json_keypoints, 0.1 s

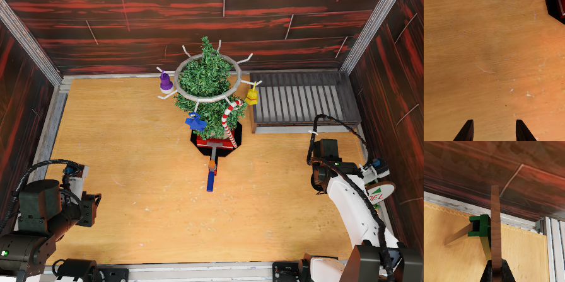R 210 -458 144, 1 -80 -60, -95 -20 25, 8. L 196 274 208, 64 -11 -76, -18 -98 0, 36. Camera -20 -46 924, 46 0 -89, -2 -100 -2
{"right": {"points": [208.8, -361.7, 216.3, 222.9, -454.8, 140.7, 196.6, -460.3, 147.7]}, "left": {"points": [119.6, 287.3, 299.3, 191.2, 246.5, 207.7, 201.1, 301.5, 208.0]}}

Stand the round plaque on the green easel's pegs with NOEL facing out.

{"right": {"points": [210.0, -360.9, 213.1, 219.6, -454.7, 138.2, 200.8, -458.6, 143.4]}, "left": {"points": [119.6, 287.4, 299.6, 191.2, 246.7, 208.0, 201.0, 301.6, 208.2]}}
